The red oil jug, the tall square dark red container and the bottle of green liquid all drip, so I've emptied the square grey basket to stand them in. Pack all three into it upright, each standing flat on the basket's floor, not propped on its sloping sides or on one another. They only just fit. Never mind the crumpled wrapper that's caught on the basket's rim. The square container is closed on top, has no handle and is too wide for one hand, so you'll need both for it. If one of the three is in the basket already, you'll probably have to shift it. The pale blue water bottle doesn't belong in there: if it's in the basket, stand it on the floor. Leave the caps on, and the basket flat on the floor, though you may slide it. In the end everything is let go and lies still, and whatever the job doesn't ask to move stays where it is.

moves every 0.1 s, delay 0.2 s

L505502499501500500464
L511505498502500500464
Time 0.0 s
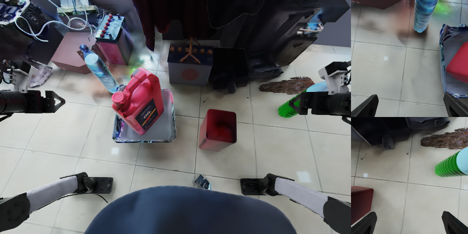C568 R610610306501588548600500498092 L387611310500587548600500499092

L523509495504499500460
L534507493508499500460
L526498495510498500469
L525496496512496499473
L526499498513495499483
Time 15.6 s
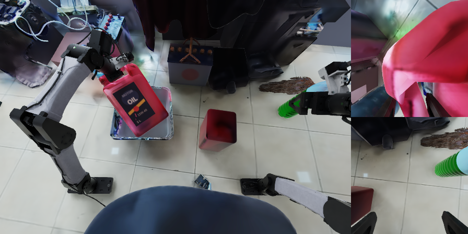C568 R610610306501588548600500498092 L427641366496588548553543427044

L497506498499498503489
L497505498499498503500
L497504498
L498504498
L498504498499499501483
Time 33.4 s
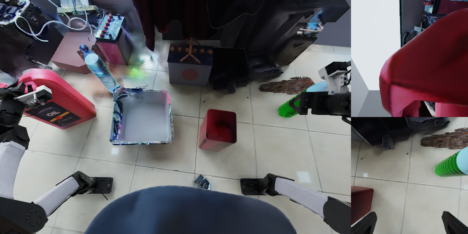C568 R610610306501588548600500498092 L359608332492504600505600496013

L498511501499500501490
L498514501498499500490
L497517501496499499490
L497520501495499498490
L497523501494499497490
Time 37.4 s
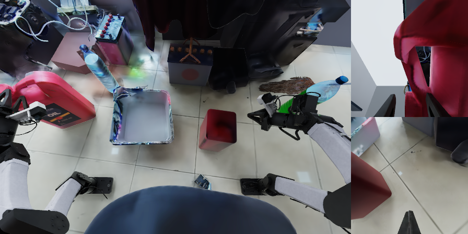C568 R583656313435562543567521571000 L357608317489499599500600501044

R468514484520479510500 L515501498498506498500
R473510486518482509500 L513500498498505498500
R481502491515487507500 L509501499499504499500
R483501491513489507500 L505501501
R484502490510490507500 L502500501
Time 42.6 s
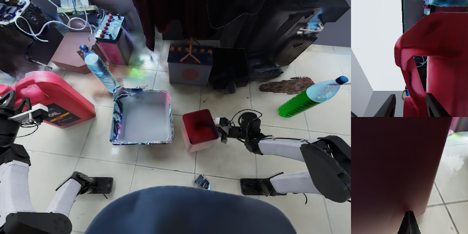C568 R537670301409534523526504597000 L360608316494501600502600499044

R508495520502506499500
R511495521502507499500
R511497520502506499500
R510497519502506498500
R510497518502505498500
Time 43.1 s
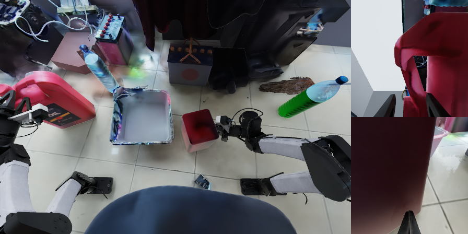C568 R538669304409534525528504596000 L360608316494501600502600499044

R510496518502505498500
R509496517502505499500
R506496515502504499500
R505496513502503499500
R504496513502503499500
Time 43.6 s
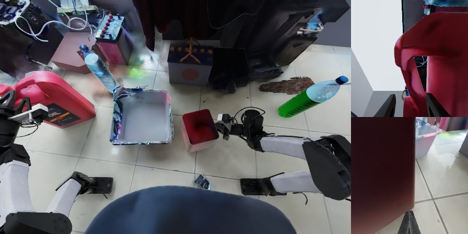C568 R540670306411535528531503595000 L360608316494501600502600499044

R504496512502503499500
R504496512502503499500
R503497510502503499500
R503499507
R502500504
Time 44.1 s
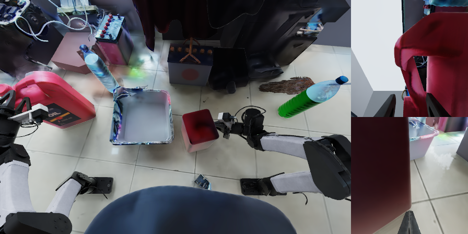C568 R541669308411535529532502595000 L360608316494501600502600499044

R502501504
R501500503
R501500502
hold
hold
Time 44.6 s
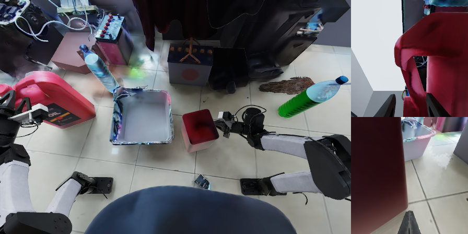C568 R541668309412535531533501594000 L360608316494501600502600499044

hold
R502497496499500501537 L506499501499502499516
R505494493498501502537 L512498501499504498516
R510487484497503505540 L526497502497508496529
R513480473495503507536 L537495502496511494522
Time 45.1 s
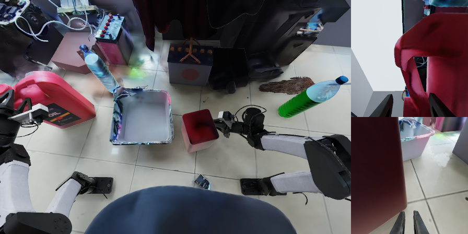C568 R542669309412536531534501594014 L360608316494501600502600499051

R514476463493503510540 L546494501495513493523
R511475460491502511530 L548495500494514492512
R509480459489501512515 L544500499492513492506
R504481457487501513500 L543505499491513491500
R500481456485501514500 L544507499490514491500
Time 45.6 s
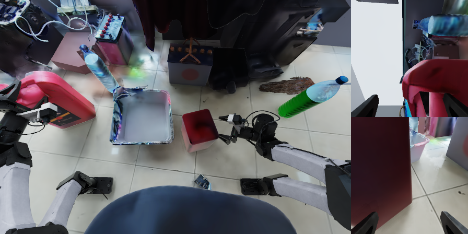C568 R548661302412530537540504591090 L376605318511503599505600496091

R498483459485500513500 L540507499491513491500
R491481465485501514500 L540507498490513492500
R484483468483501514500 L541509498490514492500
R483488472483501512500 L536509498490512493500
R484490482484505511500 L536513498489513493500
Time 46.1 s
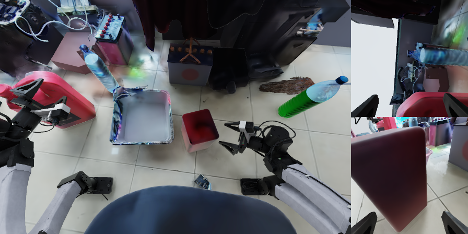C568 R548650290410520539542517589092 L394606320531510594511598486091

R484492490484507510500 L538516499488514493500
R486496493486507508500 L532515499489512494500
R491496498490508507500 L533517498488513493500
R493493501495508507500 L535519498487514493500
R495493501497506506500 L531517497489513494500
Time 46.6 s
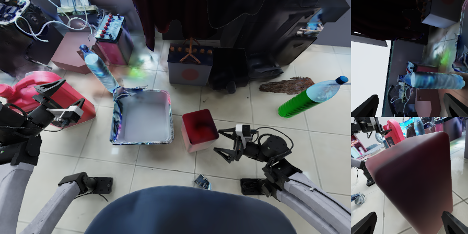C568 R541646283408516536539534585092 L408608320548515587513596477091

R497493501500504506500 L534517495489515494500
R500494501501503505500 L536517494488516493500
R500495499501502504500 L532515494489515494500
R499496497501501504500 L534515493488515494500
R499498497501500503500 L536515492488516494500
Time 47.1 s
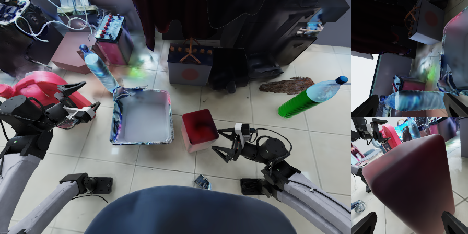C568 R539645284410515541544540581092 L421616321563523574514591461091

R499497497501500503500 L532512492489515494500
R499495499 L533514491488515494500
R499495499 L536512491487516494500
R500497499 L533508491490515494500
L534509491489515494500
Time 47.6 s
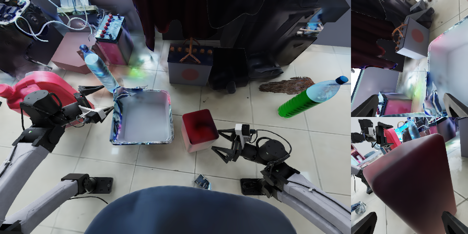C568 R539645283410514541543541580092 L434623320575528560511584447091

L536509489488516493500
L533505490490515494500
L535504490490515494500
L537502490490516493500
L534501490491515494500
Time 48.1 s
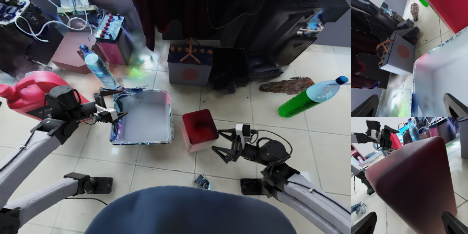C568 R539644283410513542543541581092 L447629318585532542504575434091

L535503489490515494500
L537503488489516493500
L534501489490515494500
L536503488489516494500
L537502487488516493500
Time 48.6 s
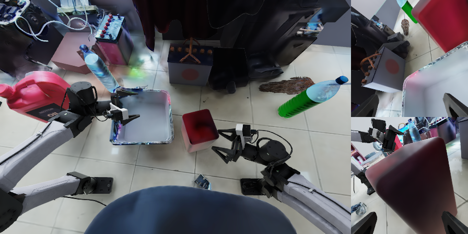C568 R539644283410512542543541581092 L461632316592531523496567425091

L534501487490515494500
L535504486489516494500
L537503486488517494500
L533503487489516494500
L534506485488517495500
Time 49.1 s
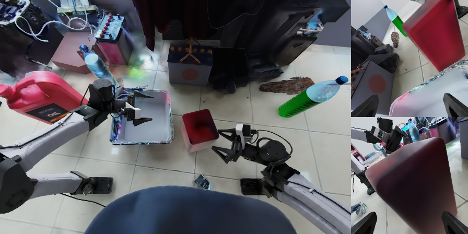C568 R539644283410512542543541581092 L475635314596528504487558419091

L535507484488518495500
L531505485489516495500
L531508484489517495500
L528508484488516496500
L528508486489516496500
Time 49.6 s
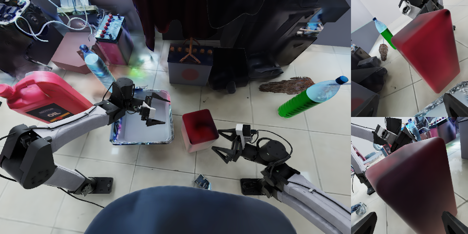C568 R539644283410512542543541581092 L489638311596524486476550417091

L518505487491513497500
L513505488492511497500
L511504489492510498500
L512505490493510498500
L511507490493510499500
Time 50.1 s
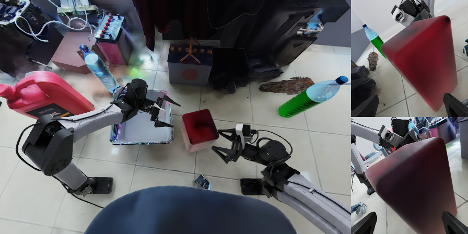C568 R539644283410512542543541581092 L499642308594518471466543416091

L508507490493509499500
L505506492494508499500
L505506492494507499500
L505506492494507499500
L506507492494508500500
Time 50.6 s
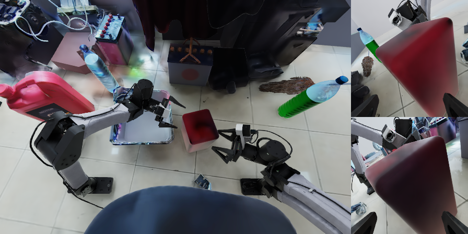C568 R539644283410513542543541581092 L504643306592515464461540417091

L505506492495507500500
L502505493495506500500
L499506493495505501500
L498507494495505501500
L498507494495504501500
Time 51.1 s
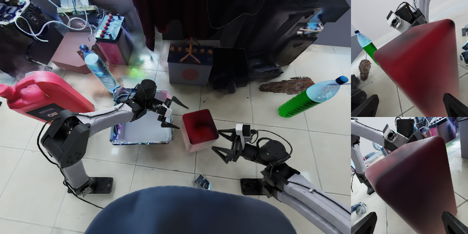C568 R539644283410513542543541581092 L507643306591513461459539418091

L498507494496504501500
L498506495496503501500
L498504496498502501500
L499503498
L499503498
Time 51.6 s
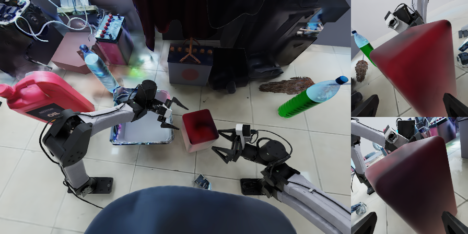C568 R539644283410513542543541581092 L506644305590512458457537418091

L499503499
L499503499
L499503499
L499502500
L500502500
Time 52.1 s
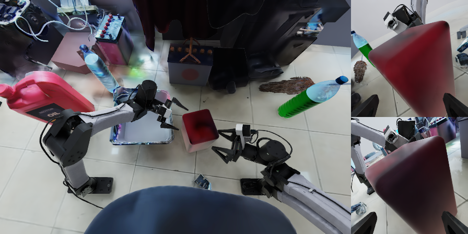C568 R539644283410513542543541581092 L506644304589511457456536418091

hold
hold
hold
R497500501 L502501499
R495501502 L505502497500501500500
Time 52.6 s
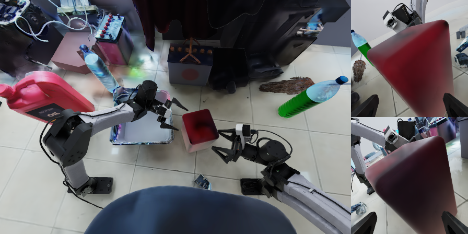C568 R539644283410513542543541581092 L506644304589512457455536418091

R490503504500500500495 L509504494500501500495
R486501506501500501495 L513505492500502500495
R486498507502501501490 L513504494501501499490
R488491508505502503491 L512501497501500499491
R492483508507502505493 L509496501502499498493
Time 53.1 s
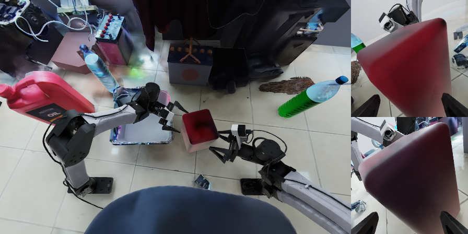C568 R537649283410517540543543579086 L508647301588512454452534419085

R494481508507502505500 L508496498
R496480508506502505500 L510495493501502498500
R496479507506501505500 L512495488501503498500
R495478508506501505500 L513495483501505498500
R495476508506501506500 L515494478501507498500
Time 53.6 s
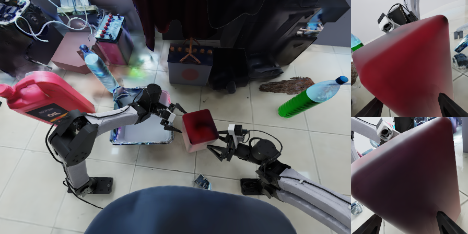C568 R535649284411517542545541579077 L509647301588512454453535419077

R495476509507502506495 L514494477501508498495
R495476508506502506495 L513493476500508497495
R494476507507500506493 L511493478500508497494
R493474506507499506495 L510493477500508497500
R492470507509496508495 L508490479500506496500
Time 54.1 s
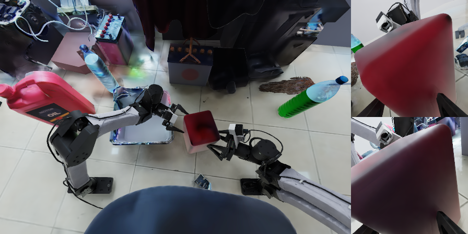C568 R535648285411515543545540580076 L511647300588513454453536419073

R490466508511493509505 L507487480501504495500
R489463511513489511500 L504485483501500493500
R487460512514485512500 L501483487502496492500
R486462516513483512500 L499483489501493491500
R486466518512482512505 L499482492501490491500
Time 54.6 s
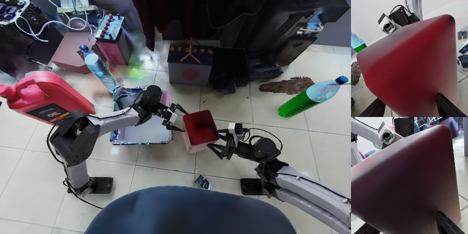C568 R535648286409513539541540582074 L511647301590511457456536418070

R486471520510482511500 L499481493501489491500
R486474521509483510500 L499481493501488490500
R500500500500500500500 L500500500500500500500
R500500500500500500500 L500500500500500500500
R504502494498505498500 L503499495
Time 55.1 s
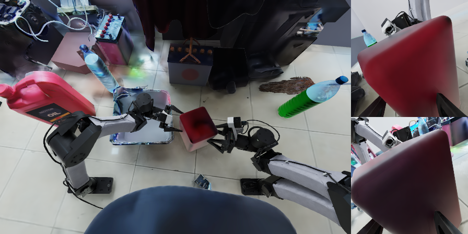C568 R534647290405509529530540586070 L508647302595505468468537413070

R502503499498502499500 L502499495
R501507500497501498500 L502499495
R500506499497500499500 L502499495
R500506499 L502499495
R500505499 L502499495
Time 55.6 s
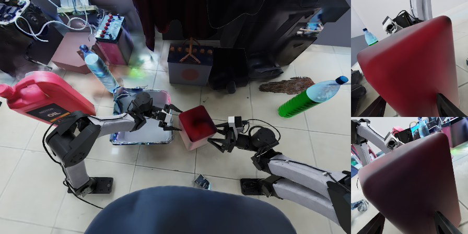C568 R534647290405508529530540587069 L507647303595506469469536412070

R500505499 L502499495
R500504500 L502499495
R500503500 L502499495
R500503500 L502499495
R500502500 L502499495
L502499496
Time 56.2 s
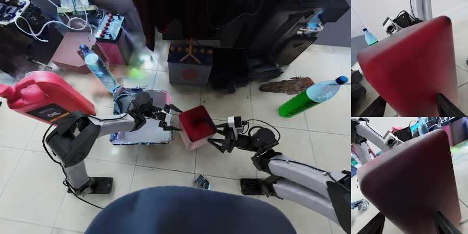C568 R534647290405508529530540586069 L507647303595506469469536412070

L501499496
L500499498
hold
hold
hold
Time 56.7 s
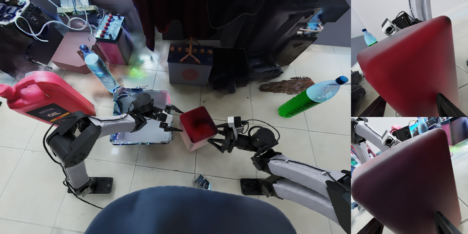C568 R534648290405509529530541586069 L508647302595506469469537412070

hold
R499500500 L499499499
R499498501 L501499496500502499500
R498497501501501500500 L502498492500503499500
R497495502502500501500 L505498488501504499500
R497492502503500501500 L507497485501506499500
R496491503504500501500 L508497483501506499500
R495489503505500502500 L509496481501506499500
R495487506505498503500 L508497481500505498500
R494484508506497503500 L507499481500504498500
R493484510507495504508 L505499483499503497500
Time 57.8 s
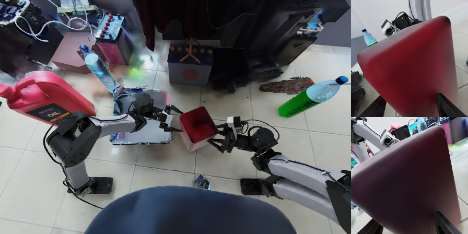C568 R534648290405510529530542586069 L508647302595505469469537412070

R492485513506494504500 L505499485499501497500
R492485515506492504500 L504500487499500496500
R491486516506492504500 L504501489499499497500
R491487518505492504500 L504502491498498497500
R490488519505493504500 L504504493498498497500
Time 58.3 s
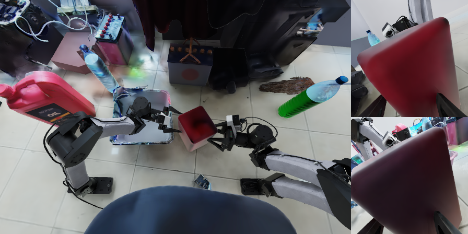C568 R534648291403507523524541588069 L506647301596502473474537411070

R490489520504493503500 L504504494498497497500
R490490520503494503500 L504505495497496498500
R491490518503496503500 L506505495498497499500
R491490518503498503500 L507505495497498499500
R491491519502498502500 L507506496497498500500
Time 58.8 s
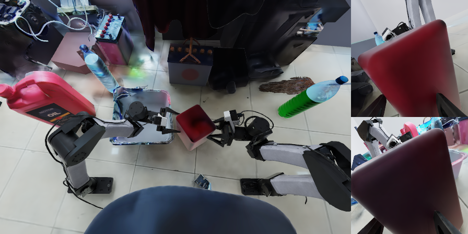C568 R532649294401504512512541590068 L504647301598497478481538409070

R491491519502499502500 L507506496497498500500
R490492519 L507506496497498500500
R490492520502501502500 L508507495497499501500
R490492520502501502500 L509507495
R490492519502502502500 L510507494497500502500
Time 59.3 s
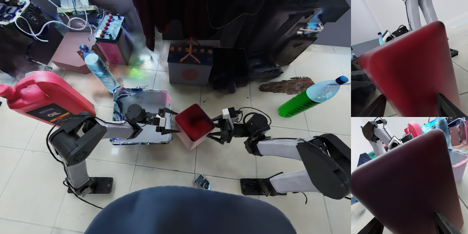C568 R532649296400503506507541591068 L503647302598495482485538409070

R491491518502503501500 L511507493498501502500
R491491517502504501500 L511507493498502502500
R491491517502504501500 L511506493498502502500
R491491517502504501500 L511506493498502502500
R491491517502504501500 L511506493498502502500
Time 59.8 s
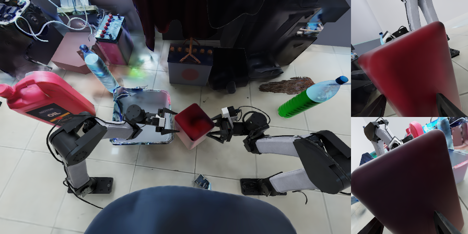C568 R531649297400502504505541591068 L503647302598494483486538408070

R491491517502504501500 L511506493498502502500
R491491517502504501500 L511506493498502502500
R491491517502504501500 L511507493498502502500
R491491517502504501500 L511506493498502502500
R491491517502504501500 L511506493498502502500
R491490513504502501507 L509499497500501500500
R490489508505500501500 L508492501502500497500
R490484508507500501500 L508488501504500496500
R490480509509500502500 L509484502505500495500
R490475509511500503506 L510479502507499493500
R490469509514500504500 L510473502509499492500
R490465509516500505500 L510468502510499490495
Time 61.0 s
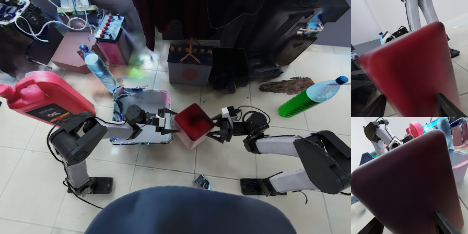C568 R531649297400502504505541591068 L503647302598494483486538408070

R490460509517500506500 L511462503512499488495
R491455510517500507500 L511455505512500487500
R491450512518499507500 L511448506512500485506
R493442516518499507500 L512441510511500483500
R494435519518499508500 L513434513511500481500
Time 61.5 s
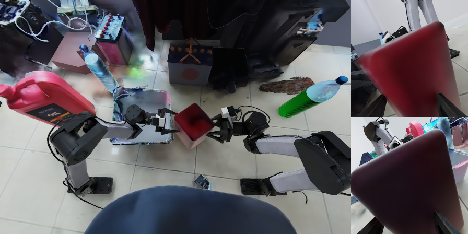C568 R531649297400502504505541591068 L503647302598494482486538408070

R496427520519499509500 L514427515511500480500
R494430515520498509500 L512430510513500480500
R494427514521498509500 L512427509513500479500
R494425513521497509500 L512426509512500479500
R495422515520497509500 L514424512511500479500
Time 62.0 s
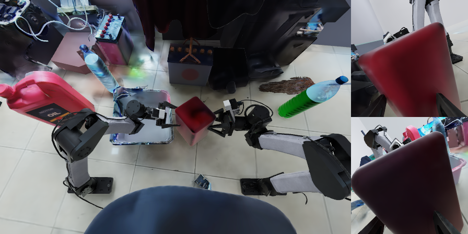C568 R532644302400502506506544589067 L504644308598490482486533407070

R494427510521497508500 L512429507511499480500
R494425508521497508500 L512429506511499481500
R494425507520496508500 L513430505509499481500
R495423510519496508500 L514428509508499481500
R493428506519497508500 L513434506509499482500
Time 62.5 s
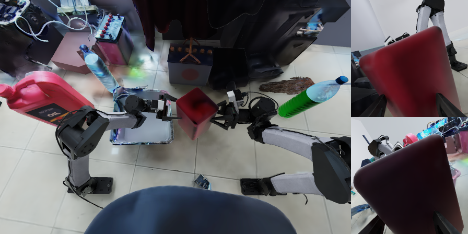C568 R534635308400500507506544590067 L505635313597483480487533406069

R492429505519496508500 L513435505508499482500
R492432506517496507500 L513436505506499483500
R492430510516496507500 L515433508505499482500
R491430512515496507500 L515432509505500482500
R490434513513496507500 L515435509503500482500
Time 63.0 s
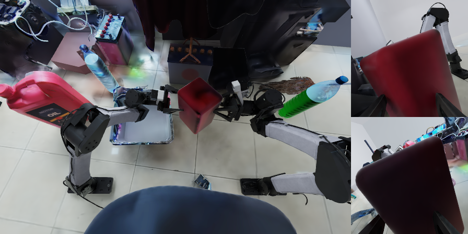C568 R536626314400497507505543590067 L507626319595477479487533406068

R489440510512496507500 L515442507502500484500
R488443507512496506500 L515446504501500485500
R488446502514496506506 L515450499503500485500
R487447499515497506500 L515451495504499485500
R486452495515497506500 L514455492504499486500
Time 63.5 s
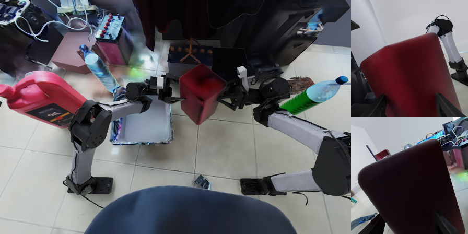C568 R537618322400494508504543590066 L508618326593470477488533406068

R485455493515497505500 L513459490504498487500
R484457493515497505500 L513461490504498488500
R484457493515497505500 L513461490504498488500
R484457493515497505500 L512461490504498488500
R484457493515497505500 L512461490504498488500
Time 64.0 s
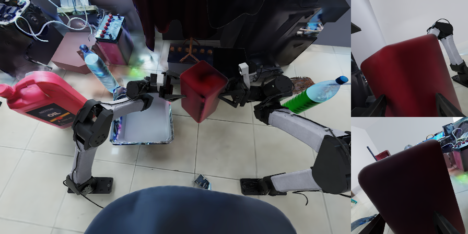C568 R538615323401493508504543590066 L509615327592468476488534407068

R484457493515497505500 L513461490504498488500
R484457493515497505500 L513461490504498488500
R485455492515497505500 L512457489505498487506
R485454492514497505500 L511453489505498487500
R485450491514497505500 L507441486507497485500
R485446490514497505500 L504429483509497483500
R485447489514497505500 L505431483508497483500
R480444486515497505500 L498428480508496484500
R480446485514497505500 L498429480508496485500
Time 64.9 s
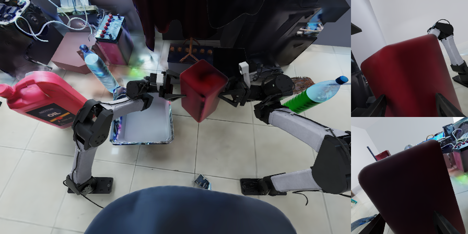C568 R538614324401493508504543590066 L508615328592467477489534407068

R480447485514497505500 L498430479508497485500
R481448485515497505500 L499431479509497485500
R482449485515497505500 L500432480509497485500
R476444482515497505500 L493428477509496485500
R476444481515497505500 L493428476509496485500
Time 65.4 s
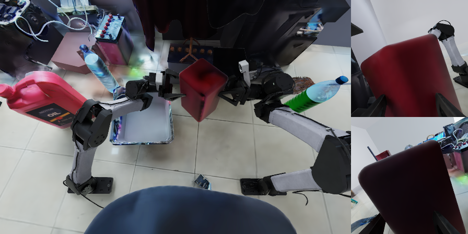C568 R537613324400493507503543590066 L508614328592467477489534407068

R477445482515497505500 L494428477509496485500
R480446483516498506500 L497429478510496485500
R481448483516498506500 L498432479510496485500
R472448483515497506500 L489431478511495486500
R473447483516497506500 L489431478511495486500
